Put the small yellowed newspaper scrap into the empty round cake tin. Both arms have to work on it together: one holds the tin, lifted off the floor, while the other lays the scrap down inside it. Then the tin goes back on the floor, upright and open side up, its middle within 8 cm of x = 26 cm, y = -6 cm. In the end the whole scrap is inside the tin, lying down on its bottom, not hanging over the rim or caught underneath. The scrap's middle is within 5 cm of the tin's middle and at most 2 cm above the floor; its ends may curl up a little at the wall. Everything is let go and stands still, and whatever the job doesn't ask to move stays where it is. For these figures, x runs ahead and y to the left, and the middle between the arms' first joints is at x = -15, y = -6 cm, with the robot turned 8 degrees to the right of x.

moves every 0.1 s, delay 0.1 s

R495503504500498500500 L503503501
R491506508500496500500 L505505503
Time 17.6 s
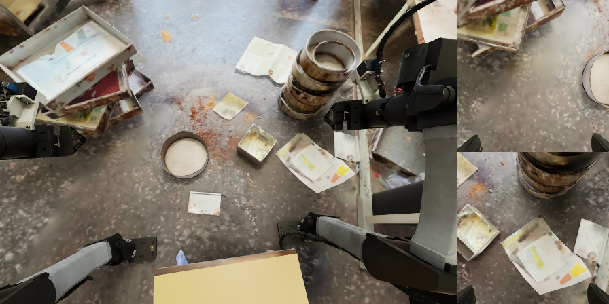C569 R579605316496588547599498511093 L404608296496590543600500510093

R482512516500493501500 L510511505501502500493
R474519523500490501500 L515514508501502500493
R473520523500489501500 L514512508502502500495
R472520526501489501494 L514509509504501501493
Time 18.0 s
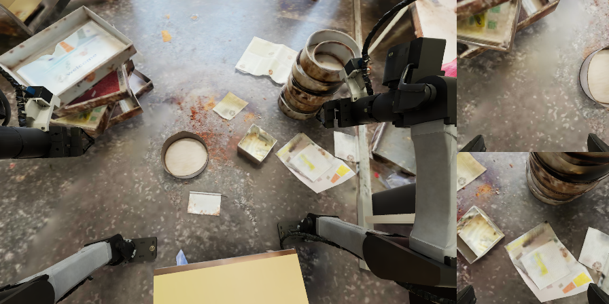C569 R573608320493588547598498519093 L408613298499591541600499506087

R471518527502488502494 L514509509505500501493
R467519529502487502500 L516511509505501501500
R476515522502490502500 L511505508504500500500
R475515522502489502500 L510505509504499500493
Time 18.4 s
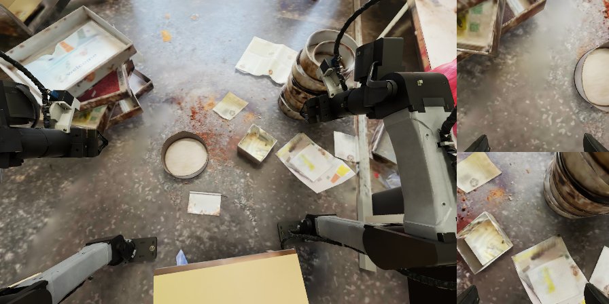C569 R564615329486588546595499531088 L414619300500591542600499502080

R473515523502488502500 L511507510504500500493
R466519527502485502500 L516513510504501500500
R473517520501488502500 L511508507503500500500
R473516520501488502493 L511506508504500501493
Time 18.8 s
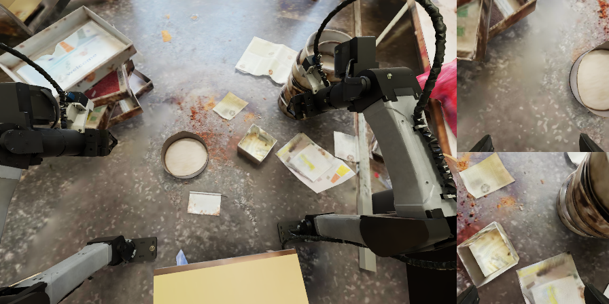C569 R557619335481587545592499539088 L418623302501591542600499499074

R471516521502487502493 L511506510505500501493
R465519526502484502500 L515512510504501501500
R472514520502487501500 L510507508504500500500
R473511521503487502500 L510506509504500500494
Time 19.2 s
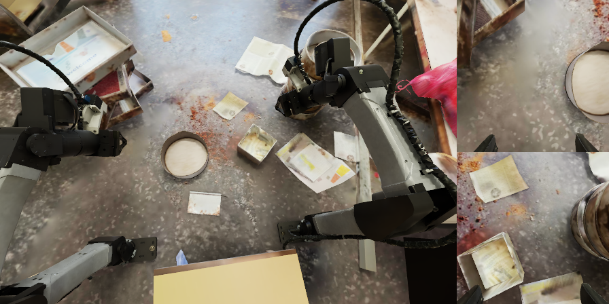C569 R550626341476587542587500549082 L422627305502590543600499497067

R471507523504487502500 L512507511504500500494
R465510528504485503500 L516513511503501500500
R471509522503487502500 L511510509
R471511520503487502494 L510512510502500500493
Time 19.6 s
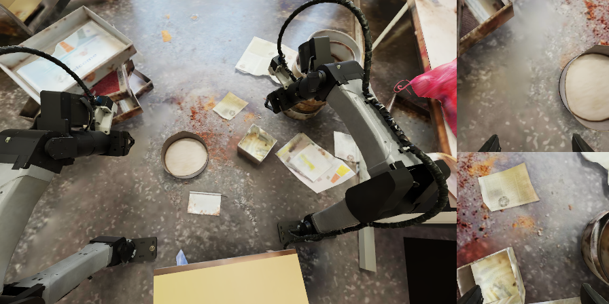C569 R542630348471587541582500558082 L427630307503589546600499494062

R470510522503486502494 L511514512502500500493
R464511527504484503500 L515518512
R471510520503487503500 L511514510502500500500
R472514517502488502500 L510514510502500500495
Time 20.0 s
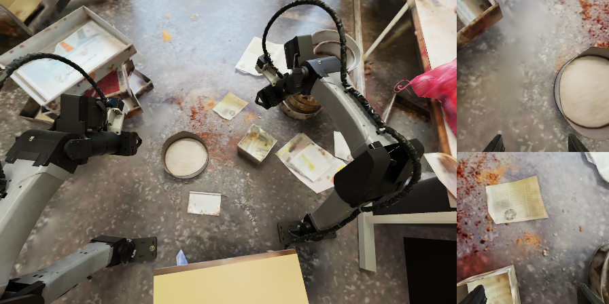C569 R533636355465586538574500567076 L432636310505589546600499491055

R471515518502488502500 L511514511503500500495
R465518524502487502500 L514518512
R472516517501489502500 L510515509
R475519515500490501500 L509515510502499500500
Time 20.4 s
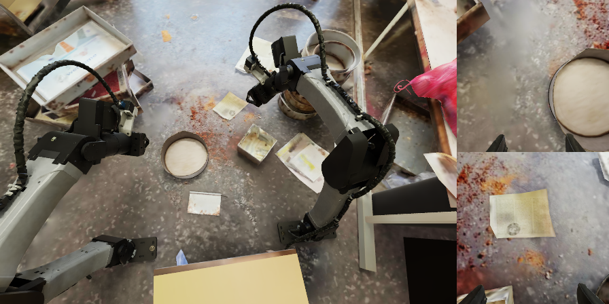C569 R527641361462585536568500573076 L435640312506588547599499490051

R475521515500491501500 L509516510502499500500
R471525520501490501500 L512520511502500501500
R476522512500492501500 L509516509
R477526510499493500500 L508516509502499500494
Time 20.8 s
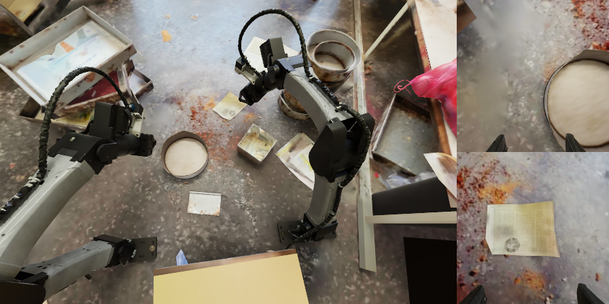C569 R521648366460585534564499577076 L438646313506588547599499488051

R479525510499494500500 L507516509503499500494
R478526514500495500500 L508519508
R481525510499495500500 L507517507
R484523507499496500500 L505513507
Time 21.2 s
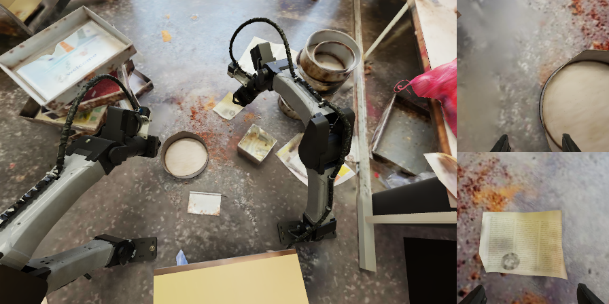C569 R515656370460586531561500579076 L441652315506588547599500487046

R487518506499497500500 L503510506
R489515506 L502509505
R489514505 L502509504
R490514503 L502509503
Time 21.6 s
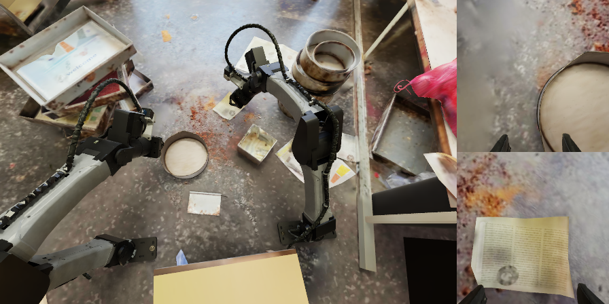C569 R513662372459586530560500580076 L442655316506587548599499488046

R491513503499498499500 L502508502
R492512503 L501508502
R492512503 L501508502
R493514501 L501508502
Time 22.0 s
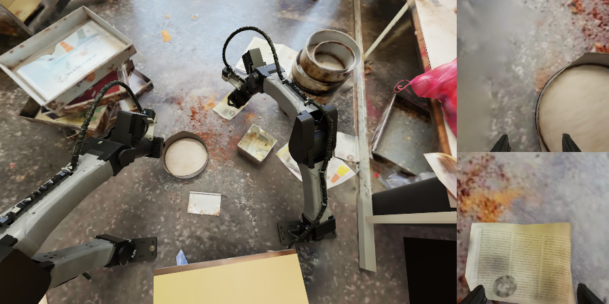C569 R511664374459586530559500581076 L442656317507587549599499488046

R495512500 L501507501
R495509500 L500505501
R496506500 L500503501
R496505500 L499503500
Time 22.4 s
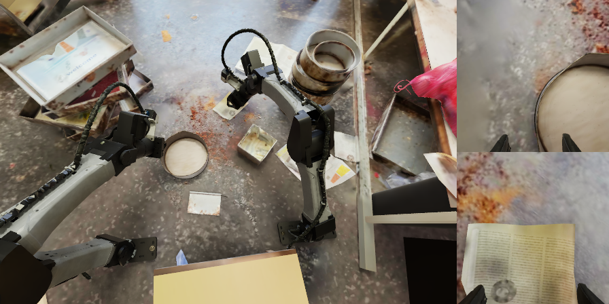C569 R510666374460587529559500581076 L443657317507587549599499488046

R496506499 L499504499
R496506499 L499504499
R497506499 L500503500
R498504499 L500502500
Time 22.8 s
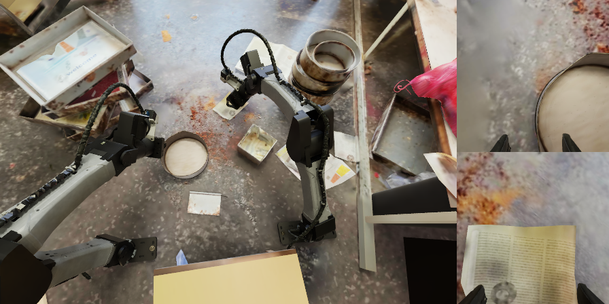C569 R510667374460587529559500581076 L443658317506587549599500488046

hold
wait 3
R501503499 L500502500
R501506498500501499500 L501505500
R501513496 L501513499
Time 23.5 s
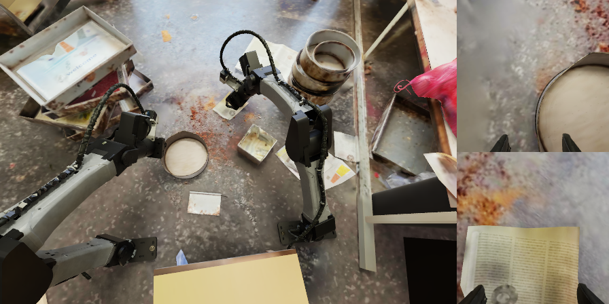C569 R509667374460587529558500581076 L443659317505587549599500489046

R502520493499503499500 L502521499
R502523493 L503526499
R501517497 L503527500
R499511502502502502500 L503522502
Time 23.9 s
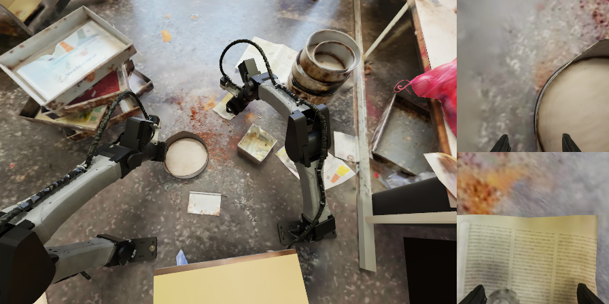C569 R510675372462588527559501581076 L443666316505588547599500489046

R499513502502502502500 L503517504
R503519497500501499500 L503510505
R506522494498501498500 L503505505
R508524491496501497500 L502502504
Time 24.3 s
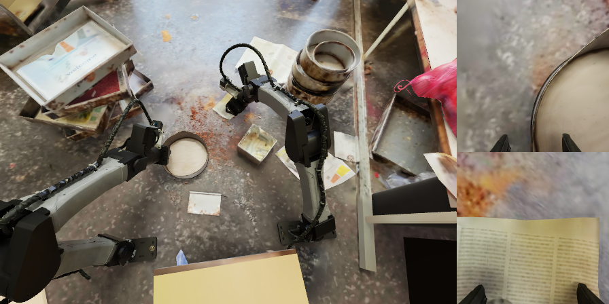C569 R509676373460587530559499581076 L443672316505588547599500489046

R511528488494501496500 L501502502501500500484
R513532486493502494500 L501502501500500500484
R513532486493502494500 L500502500500500500492
R514532485493502494481 L500502499500500500484
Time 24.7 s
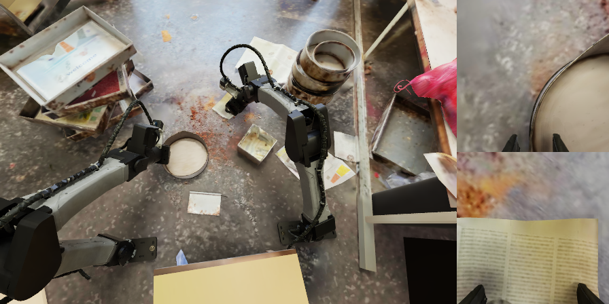C569 R509676373459586531559499581076 L444672317505587549599500489030

R516532484493502494481 L500501499500501500484
R518532482493502493475 L500501499499501500477
R521532481492502492485 L500500500500501500485
R522532480491502492477
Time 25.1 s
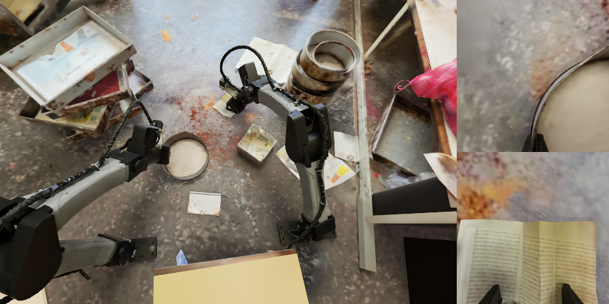C569 R508676374457584532558499581048 L444672317506587549599500489004

R523531479491502491485
R524532478491503491477
R525532478490503490485
R527532478490503490477
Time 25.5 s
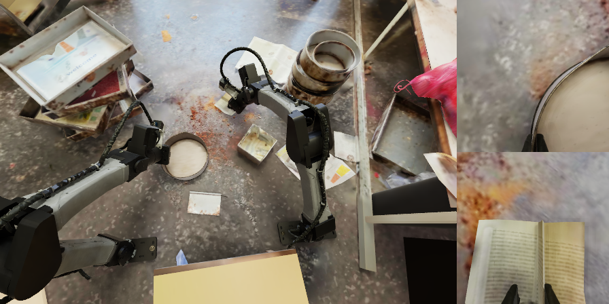C569 R507676373456583533558498582019 L444672316506587549599500489005

R527532476489503490484
R525532473488502491500
R522532472487502491500
R522532472487502491500
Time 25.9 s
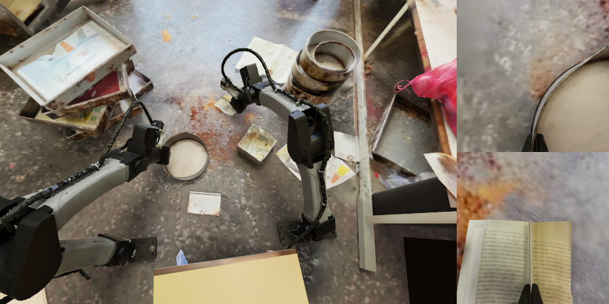C569 R509676375457583536559496581002 L444672316506587549599500488005

R522532472486502491500
R522532472486502491498
R522532472486502491498
R522532472486502491498
R522532472486502491498
R517524479490501493498 L500495500
R511516486493501496498 L500490500
R506508493496501498498 L502476503
R501501500500500500498 L505462506
R501491499 L513453521
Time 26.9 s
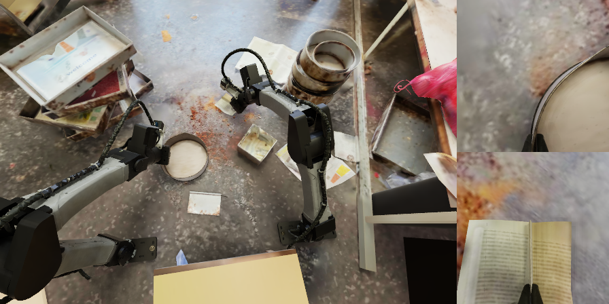C569 R509676375457583536559495581002 L444672316505588547599501488005

R503481498 L521449534504499499496
R502468496498503501498 L525459539504499498496
R500456493498505503498 L523478536
R499449491499506504498 L518492528499497500496
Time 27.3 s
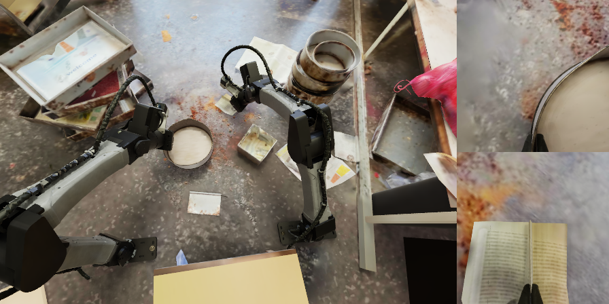C569 R509674375458584535559497580002 L451659327507587549599500486005

R496439488499507506498 L515494523499497500496
R493431488501508507498 L515489524502497499496
R491431488501509508498 L514485525504497498496
R491434485500510508498 L511485522504497498496
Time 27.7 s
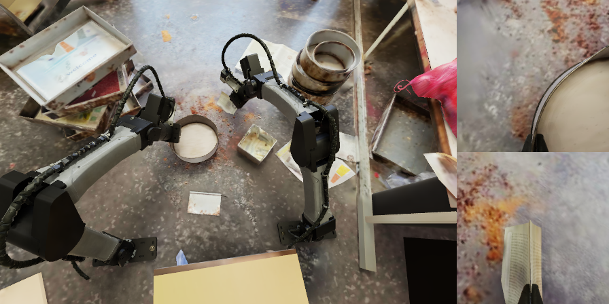C569 R508663372457583535563500577002 L454661332505589545599501486005

R491437483499511508498 L509487518504497498496
R493442482498511508498 L508488514503497498496
R491444477497512508498 L507488512504498498496
R489445473496513508498 L505487511504498498496
